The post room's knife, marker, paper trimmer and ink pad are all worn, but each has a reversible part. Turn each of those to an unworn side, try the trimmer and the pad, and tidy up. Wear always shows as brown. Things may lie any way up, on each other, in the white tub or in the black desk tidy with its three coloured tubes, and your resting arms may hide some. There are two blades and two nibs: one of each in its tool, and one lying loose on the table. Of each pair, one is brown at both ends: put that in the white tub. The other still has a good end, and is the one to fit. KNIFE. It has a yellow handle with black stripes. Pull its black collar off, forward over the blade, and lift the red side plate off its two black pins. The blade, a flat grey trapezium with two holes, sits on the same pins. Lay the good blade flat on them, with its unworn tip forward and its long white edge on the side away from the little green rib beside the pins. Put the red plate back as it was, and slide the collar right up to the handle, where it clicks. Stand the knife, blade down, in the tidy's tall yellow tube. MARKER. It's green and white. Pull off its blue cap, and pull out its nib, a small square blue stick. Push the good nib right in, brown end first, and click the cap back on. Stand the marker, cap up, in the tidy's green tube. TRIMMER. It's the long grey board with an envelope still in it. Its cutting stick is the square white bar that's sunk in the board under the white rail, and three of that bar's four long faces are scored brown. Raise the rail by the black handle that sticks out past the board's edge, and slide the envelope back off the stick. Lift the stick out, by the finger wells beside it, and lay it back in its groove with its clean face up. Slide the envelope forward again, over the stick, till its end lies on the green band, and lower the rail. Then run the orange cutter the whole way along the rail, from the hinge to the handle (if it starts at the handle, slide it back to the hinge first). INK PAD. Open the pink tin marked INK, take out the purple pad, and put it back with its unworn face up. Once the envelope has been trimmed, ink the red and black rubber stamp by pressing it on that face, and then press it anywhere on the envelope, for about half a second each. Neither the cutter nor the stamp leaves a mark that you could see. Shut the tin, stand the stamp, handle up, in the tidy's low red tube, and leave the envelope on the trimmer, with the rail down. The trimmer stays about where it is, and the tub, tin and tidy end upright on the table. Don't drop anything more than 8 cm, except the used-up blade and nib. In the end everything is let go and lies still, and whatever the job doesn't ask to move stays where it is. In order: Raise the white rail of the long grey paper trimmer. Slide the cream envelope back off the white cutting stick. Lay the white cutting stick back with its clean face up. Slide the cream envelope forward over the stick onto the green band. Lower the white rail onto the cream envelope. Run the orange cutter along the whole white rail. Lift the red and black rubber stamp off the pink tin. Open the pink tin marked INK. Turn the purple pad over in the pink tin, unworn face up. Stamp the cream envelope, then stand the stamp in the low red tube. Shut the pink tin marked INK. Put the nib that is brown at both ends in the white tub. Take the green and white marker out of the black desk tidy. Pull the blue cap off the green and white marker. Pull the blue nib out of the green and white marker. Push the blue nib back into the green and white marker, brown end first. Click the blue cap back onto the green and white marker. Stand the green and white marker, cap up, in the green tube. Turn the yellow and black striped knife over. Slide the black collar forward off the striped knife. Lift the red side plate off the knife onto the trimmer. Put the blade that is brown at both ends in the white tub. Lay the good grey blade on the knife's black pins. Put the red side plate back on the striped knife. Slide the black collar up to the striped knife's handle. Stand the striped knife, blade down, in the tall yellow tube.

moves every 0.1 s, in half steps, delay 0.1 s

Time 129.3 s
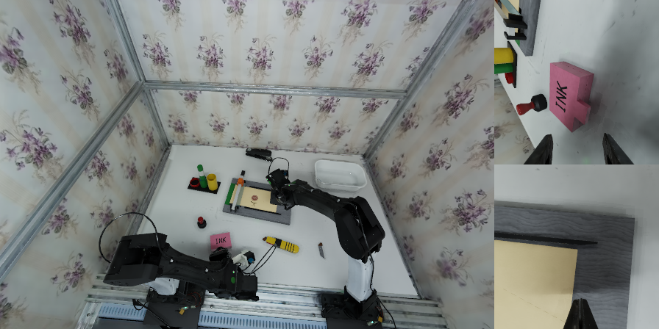C549 R539709380506588547599500488000 L477709319488569571525571435046

L490494497516510521500
L490492499516510521500
L488492503516508517500
L485490507513504513500
L481490512513500511500
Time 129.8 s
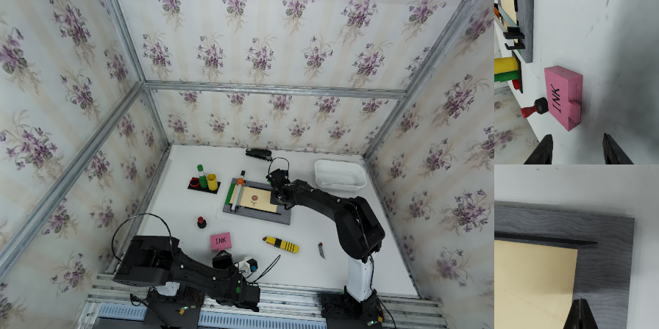C549 R539709380506588547599500488000 L479710316489567574515574435046

L481490512513500511500
L481490512513500511500
L483490512511500511500
L485492511509500509500
L489494507507500505500
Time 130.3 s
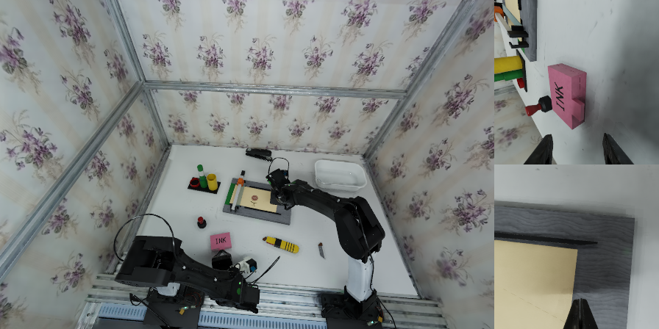C549 R539709380506588547599500488000 L478709317487564576513577437046

L492496505
L494500503
L496502500
L496504500
L496502500
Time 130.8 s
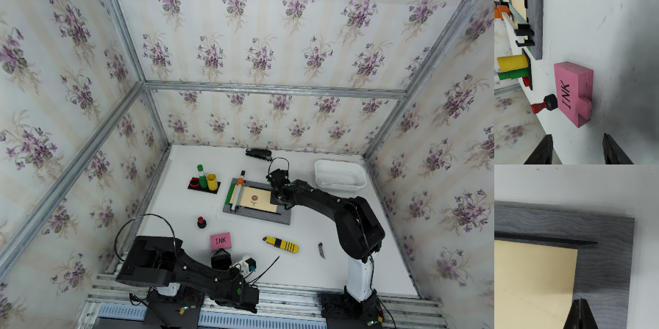C549 R539709380506588547599500488000 L477708318486562577512579439046

L496502500
hold
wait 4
L502512518
L501522536
L502526544
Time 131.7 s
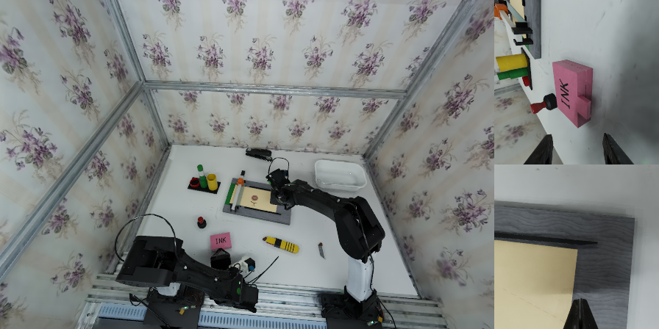C549 R539709380506588547599500488000 L475709319484562577511579439046

L512522539501502494500
L519518534501506492500
L521516532501506492500
L519494526501506494500
L522472518503506494500
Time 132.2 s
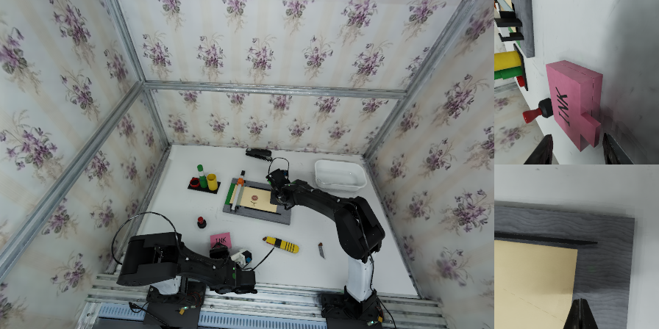C549 R539709380506588547599500488000 L473714326482562576511578438046

L521452512503506492500
L517444512503504494500
L512440517
L508442523
L505444530
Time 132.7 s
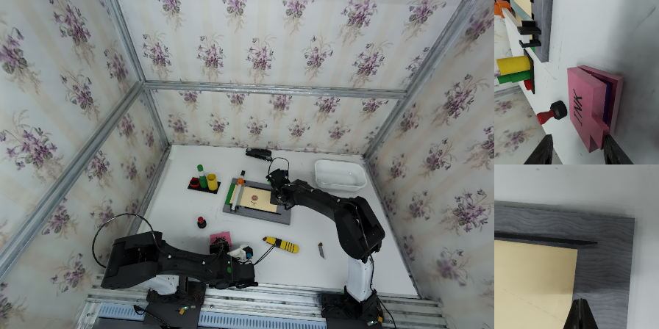C549 R539709380506588547599500488000 L474707328486563577512578438046

L503448534
L504452538
L506454542
L508460545
L513462549504504498500
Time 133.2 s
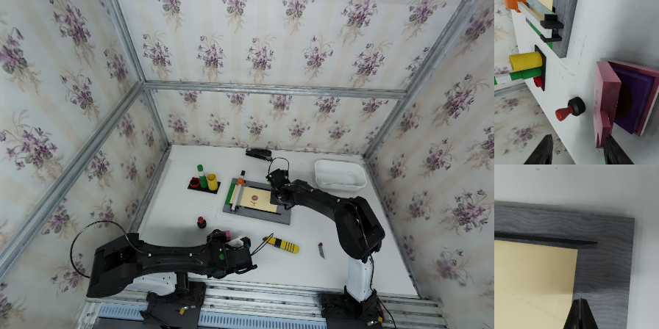C549 R539709380506588547599500488000 L472700334484563576512578438046

L517466553504504496500
L519470554503506494500
L523476556503508490500
L526480558503508488500
L527488556503508488500
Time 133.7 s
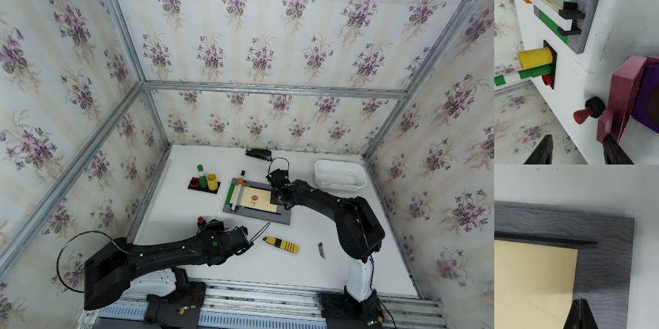C549 R539709380506588547599500488000 L469696343480562576510578439046

L527496554505508487500
L527502550505510487500
L524508546503510490500
L527504534503508490500
L530498523503508488500
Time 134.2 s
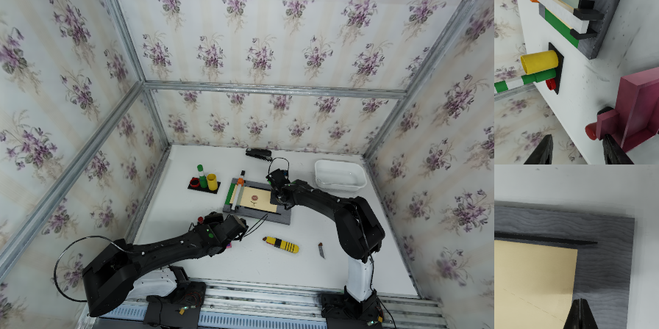C549 R539709380506588547599500488000 L468697350481562576510579439046

L532482501503508488500
L530468481503506488500
L529448467503504488500
L529428463505500485500
L518438478505496485500
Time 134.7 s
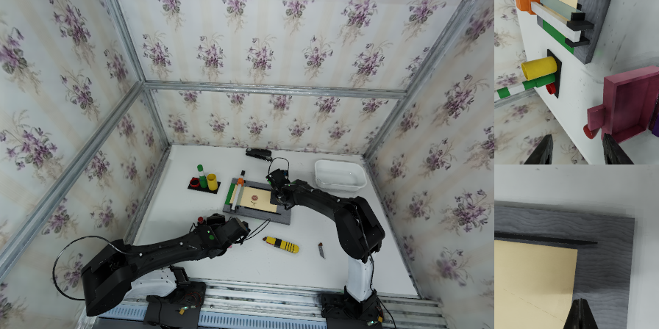C549 R539709380506588547599500488000 L471695347485563576506578437046

L507460491505492489500
L500482500503494494500
L506486503503494492500
L513484507505496489500
L515482509505498489500
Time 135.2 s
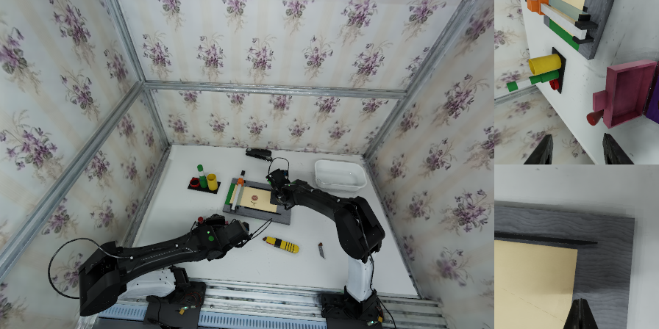C549 R539709380506588547599500488000 L471690344484563576508578438046

L515484509505498489500
L513488507503500492500
L511494505503500494500
L508496503
L506498503
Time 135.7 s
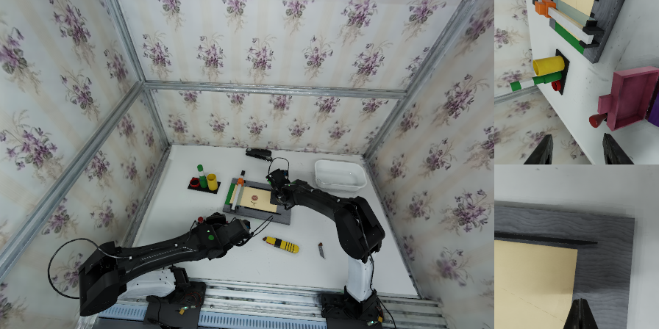C549 R539709380506588547599500488000 L472689345486562577511578439046

L502498502
hold
hold
hold
L484496505495492488500
L469494509490482477500
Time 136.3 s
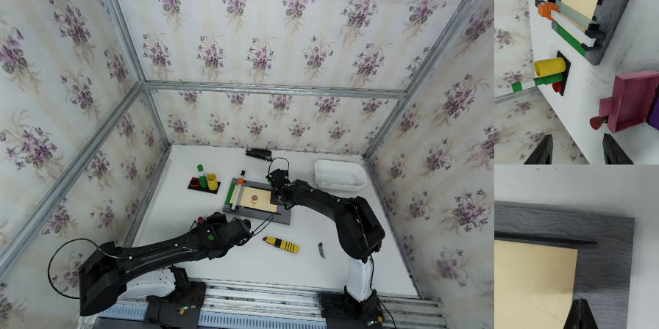C549 R539709380506588547599500488000 L472688345486562577513579440046

L457492512487476465500
L457494508482476460500
R491474493500500500540 L460500502480478458500
R483450486500498500540 L464504499478480458500
R461450470500496500540 L472506497478484460500
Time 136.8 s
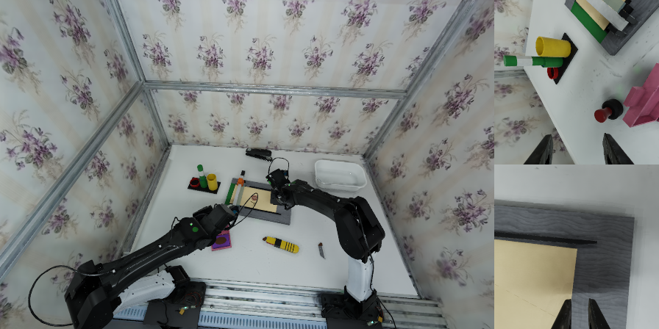C549 R539709380507589546599499488027 L462685349485567572540571442046

R439456454504492502540 L478508496478486464500
R430466438504490502540 L485508495481490466500
R432470438504492502522 L485506495481490468500
R440474439504496502506 L485504495483490465500
R444478443504498500500 L485502495483490465500
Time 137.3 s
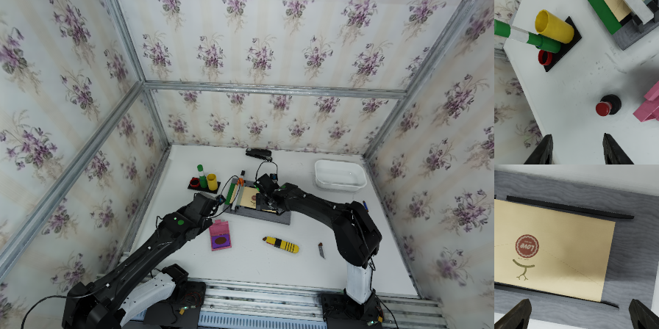C549 R526705371502589546600500496087 L454684351489576565562556445046

R442476443506496499500 L487502495485492465500
R439474446506496501500 L490502497485492465500
R437474450506496501500 L490500497485492465500
R437474452506496501500 L490498497485492465500
R437482450506496499500 L492500497485494465500
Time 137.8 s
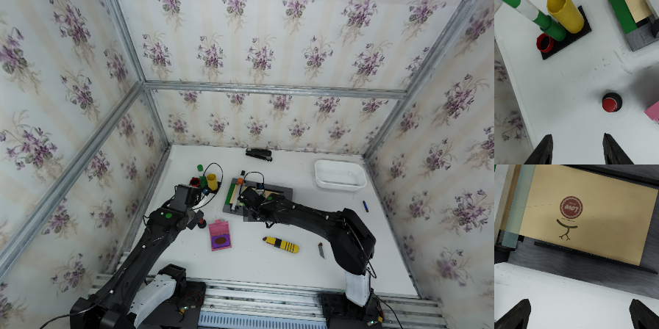C549 R512703358498588547600500503087 L447683353495581559578540452046

R441492447504496498500 L494504497485494465500
R441502445504498496500 L494504497485494465500
R443506445502498496500 L494502499487494465500
R443506447502498496500 L494500499487496465500
R443504447504496496500 L496500498487496465500
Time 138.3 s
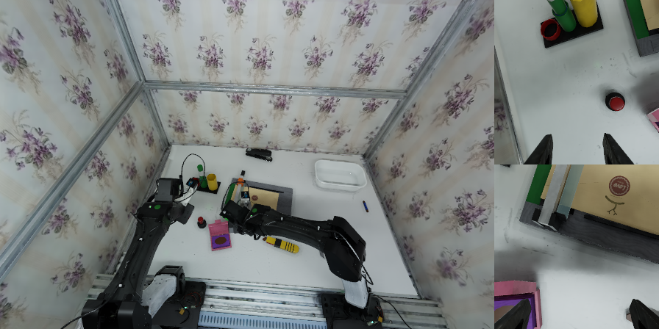C549 R497701347494587548600502509087 L440682354502584554590523462046

R441502447503496494500 L496498498486494463500
R443504447503496494500 L498498498488494463500
R445504449503496494500 L506500495491500471500
R453506452503496492500 L517500492496506478500
R462506459503498492500 L525502492496510484500
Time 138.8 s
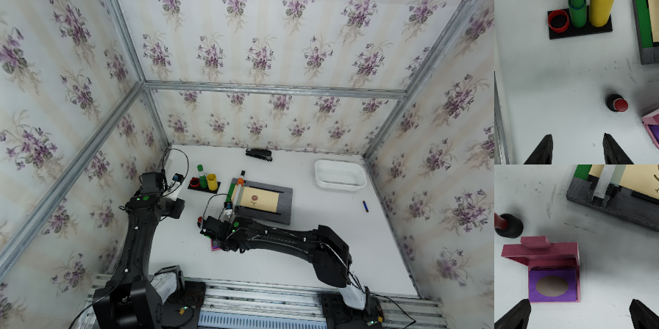C549 R483700336490587548599503516087 L435682356509586549596506471046

R471506469503500492500 L523500492499510488500
R486508479503500492500 L520500494499508490500
R495518490503502492500 L518500494499508492500
R500526496503502494500 L514500495499508492500
R498530500503502494500 L510500497500506496500
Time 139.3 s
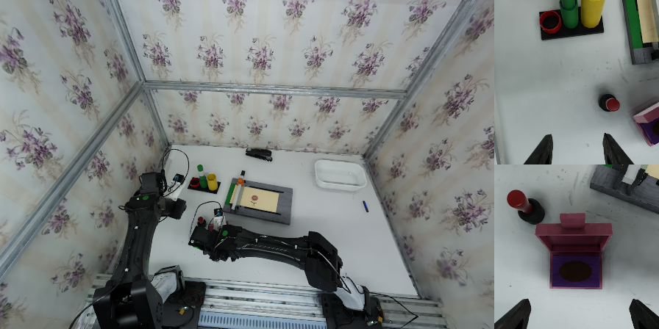C549 R476700330489587548598502518087 L437682355514586548595502469046

R494530499504500496500 L506500497
R492528499
R492528499
R492530499
R494528499
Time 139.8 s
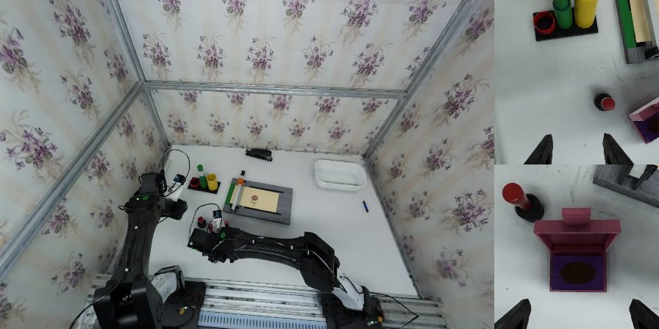C549 R475704330489587548598502518087 L438682355517586548594500467046

R498522500
R498516500
R500512500
R502512500
R502512500
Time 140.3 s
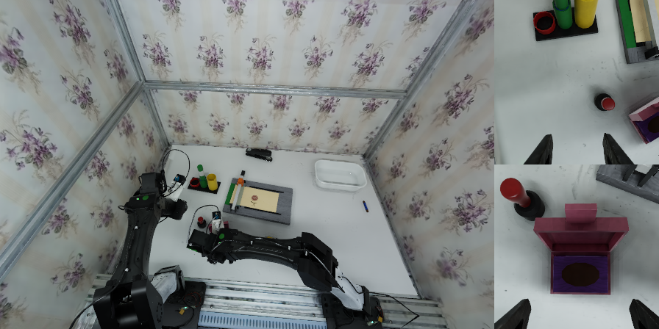C549 R475705330489587548598502518087 L438682355517586548594500467046

R502512500
R502510500
R502506502
hold
hold
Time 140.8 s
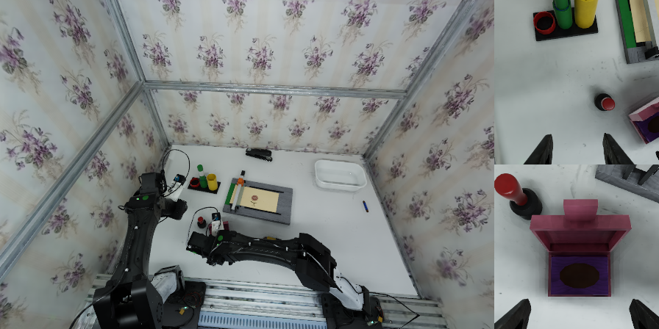C549 R475707330491586550598500518087 L438682355517586548594500467046

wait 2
R499516506
R497528512
R498536516
R499532512
R499526512
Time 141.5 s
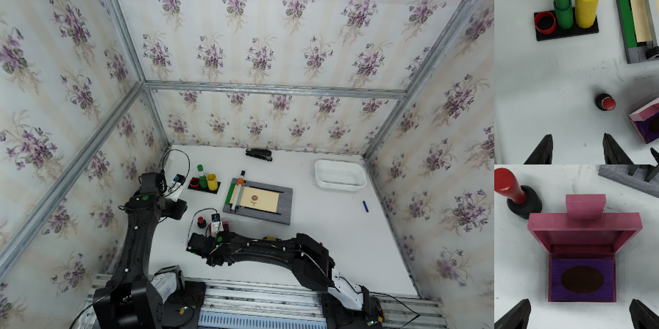C549 R474710330491586550598500518087 L437682355516586548594501467046

R499518512
R501520514
R503522514
R505524512
R503524510
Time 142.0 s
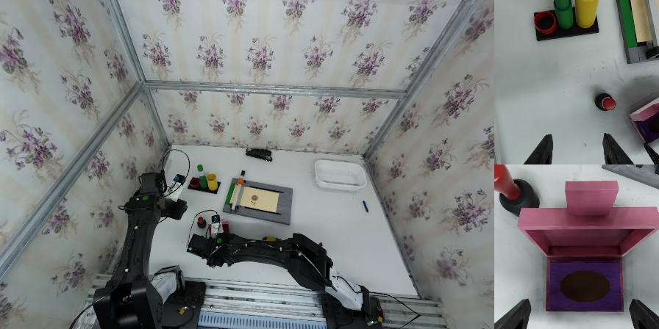C549 R473714331490586550598501518087 L437682355516586548594501467046

R503520508
R503514508
R505508508
R505506508
R505504508
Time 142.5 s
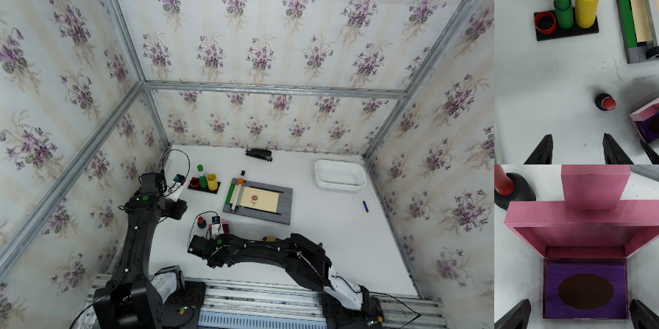C549 R473716331490586550598501518087 L437682355516586548594501467046

R505504508
R502504504
R502504500500498500495
R500502498500498500495
R500502496498498500492
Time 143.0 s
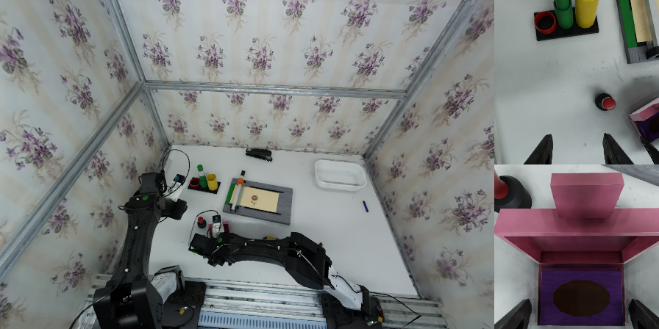C549 R474717332491586550598500518085 L437682355516586548594501467046

R496494498500498502492
R494494499500500502492
R496494498500500502492
R496494498498500502492
R496494498498500502492
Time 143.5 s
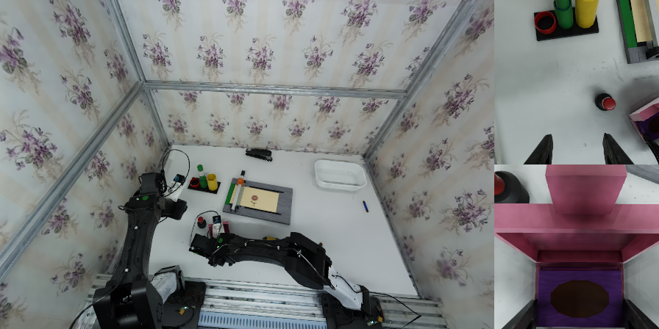C549 R474717332491586550598499519071 L437682355516586548594501467046

R496494498500500502492
R496496498500500502495
R496496498498500502495
R496494498498500502506
R496496498
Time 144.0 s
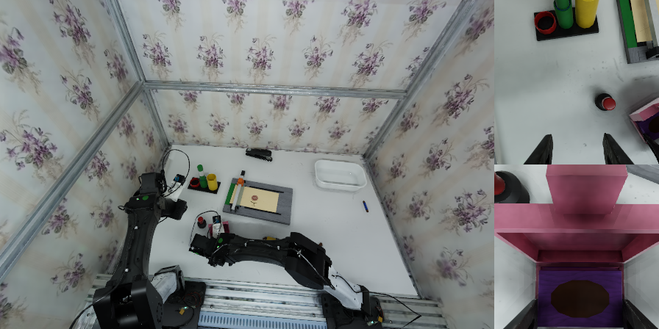C549 R474717332491586550598499519070 L437682355516586548594501467046

R498496500
hold
R500488500
R500476500
R500458500
R502444500
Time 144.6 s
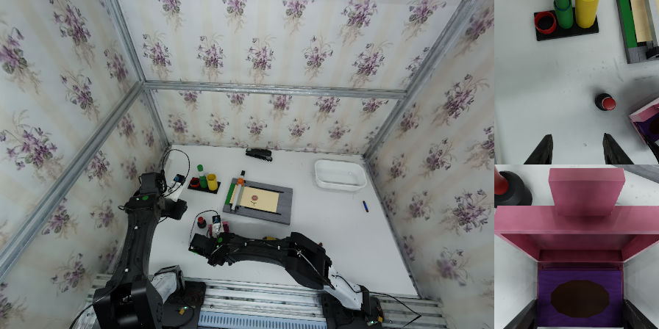C549 R474716332491587549598499519070 L437682355516586548594501467046

R502452500
R506464499
R508472499
R506474499
R502472500
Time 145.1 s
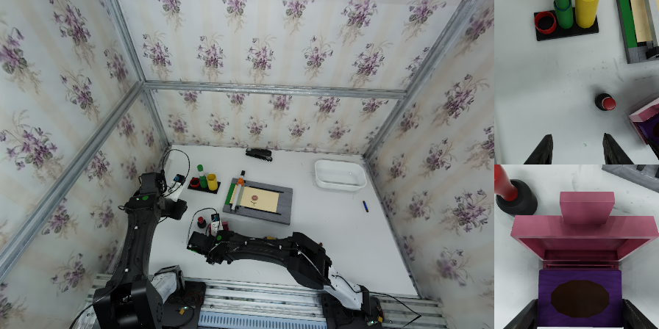C549 R474713332492587549598499519070 L437682355516586548594501467046

R500472502
R500476502
R500484502
R500496502
R502504502
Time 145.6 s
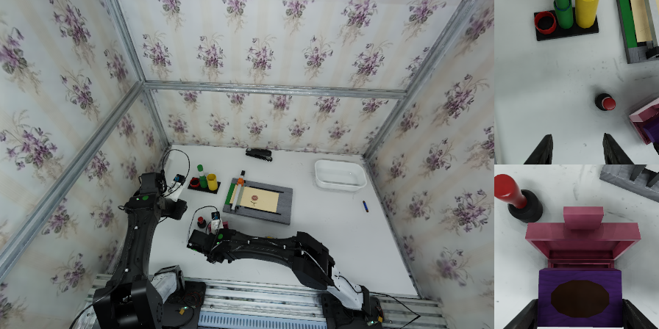C549 R474709332490586549598501519070 L437682355516586548594501467046

R502508502
R502508502
R502506502
R502506502
R502506502
R502506502
R502506502
R502506502
R507484491500502504500 L525500508496498484540
R512462481501502510500 L548498518493494469540
R530448501498504524500 L571496525490492455523
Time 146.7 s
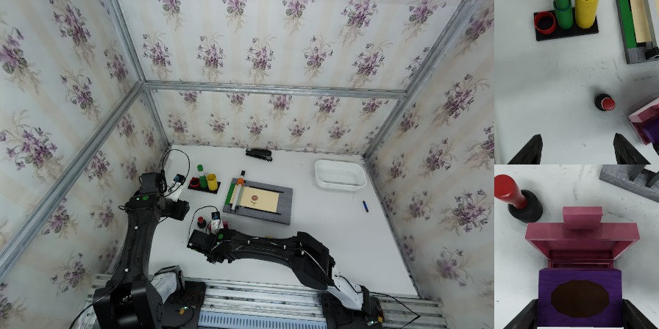C549 R475709332490587549598500519070 L438682355518586548595499467075

R537430527498506542500 L581490530489490447500
R517438529498504542500 L563484524494492458500
R510442545497504549500 L563482526494492456500
R504452546497500553500 L569480528493490452500
R505470528496496541500 L559484525494494460500
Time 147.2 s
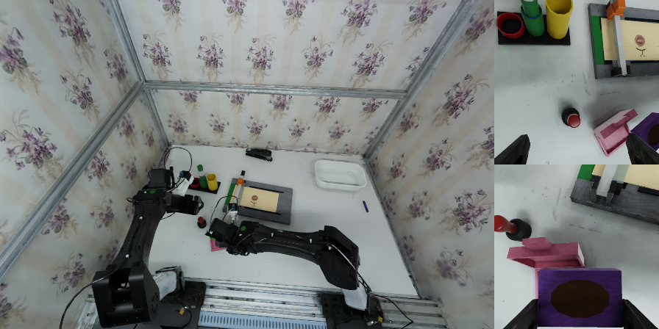C549 R485701337479584550598517512070 L450682359536582543592474472087

R503454536496496547500 L565484526494492456500
R500442542497496555500 L569484528491492453500
R499450528498494544500 L558488523492494461500
R506444538499496548500 L562490522490494457500
R504440540499494554500 L568492522489492453500
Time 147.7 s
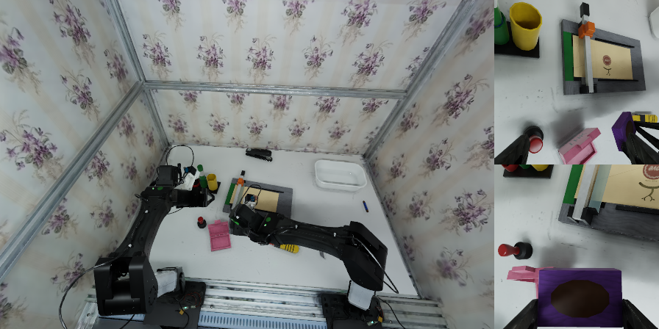C549 R493697345464580549592537506070 L461680363553573543585452477087

R500452524498492544500 L558496517490496461500
R505444536501494548500 L562498516488496457500
R504434540503494554500 L567494524487494453500
R500446526502492546500 L556496519490494461500
R507438535503494550500 L562494520490496457500
